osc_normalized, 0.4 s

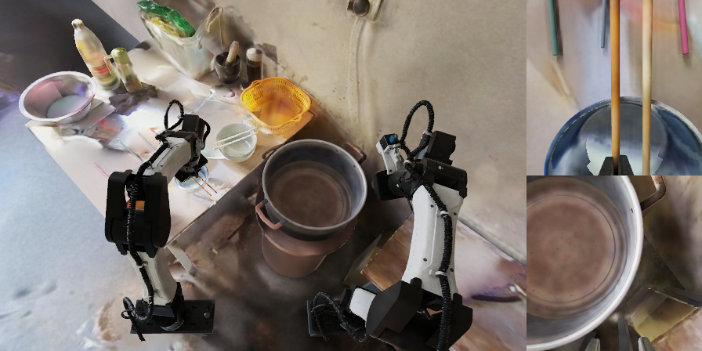R 288 -299 219, 49 10 -87, 20 -98 0, 24. L 406 238 75, 26 26 -93, 73 -69 1, 3. Camera -90 10 877, 52 -1 -86, 0 -100 2

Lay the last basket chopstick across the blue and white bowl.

[0.000, 0.000, 0.000, 0.000, 0.000, 0.000, 0.46, 0.034, -0.004, 0.029, -0.019, -0.036, 0.001, 0.67]
